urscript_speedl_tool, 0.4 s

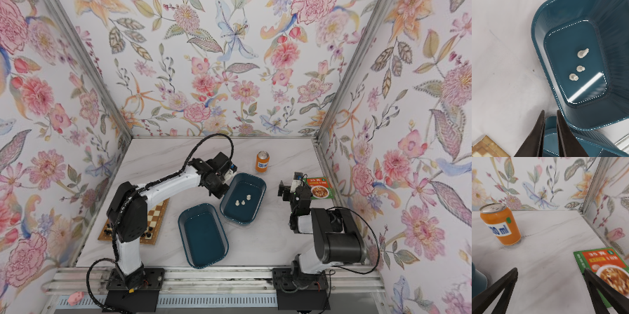R 267 793 490, 10 34 94, 100 -4 -9, 95. L -59 774 437, 20 95 22, 72 0 -69, 18. Camera 882, 1 77 63, 100 -1 0

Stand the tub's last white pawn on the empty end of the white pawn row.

speedl(in_tool([0.000, 0.000, 0.000, 0.00, 0.00, 0.00]), a=5) # right
rq_move(0) # right
speedl(in_tool([0.093, 0.097, 0.049, -0.06, 0.02, 0.19]), a=5) # left
rq_move(208) # left
